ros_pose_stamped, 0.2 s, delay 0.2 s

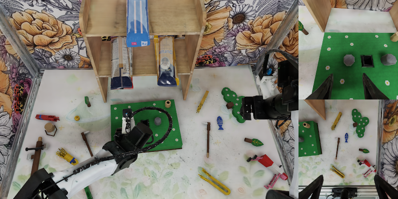R 325 -340 308, 35 0 -94, -1 -100 0, 93. L 365 74 106, 77 3 -64, 6 -100 2, 52. Camera -8 14 926, 53 -2 -85, -2 -100 1
right_pose: {position: {x: 0.3250, y: -0.3399, z: 0.3085}, orientation: {x: 0.984, y: -0.004, z: 0.180, w: 0.001}}
right_gripper: {position: 0.0934}
left_pose: {position: {x: 0.3647, y: 0.0742, z: 0.1062}, orientation: {x: -0.905, y: -0.032, z: -0.424, w: 0.003}}
left_gripper: {position: 0.0522}

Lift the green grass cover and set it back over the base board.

left_pose: {position: {x: 0.3632, y: 0.0688, z: 0.0985}, orientation: {x: -0.897, y: -0.036, z: -0.441, w: 0.014}}
left_gripper: {position: 0.0518}
